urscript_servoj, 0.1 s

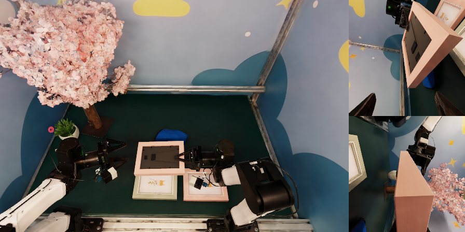R joints 12 89 18 70 -79 -90, 219 -90 176, -1 100 1, 0 -1 100, 18. L joints -8 55 20 21 61 88, 232 124 202, 34 -93 -14, -28 4 -96, 83. Camera -130 -75 868, 64 0 -77, 1 -100 0
servoj([0.2122, 1.5475, 0.3191, 1.2273, -1.3764, -1.5680]) # right
rq_move(205) # right
servoj([-0.1483, 0.9663, 0.3551, 0.3611, 1.0607, 1.5410]) # left
rq_move(26) # left

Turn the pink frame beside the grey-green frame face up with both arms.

servoj([0.2095, 1.5170, 0.3142, 1.1756, -1.3634, -1.5826]) # right
rq_move(255) # right
servoj([-0.1067, 1.3431, 0.2316, 1.0521, 1.2605, 1.5205]) # left
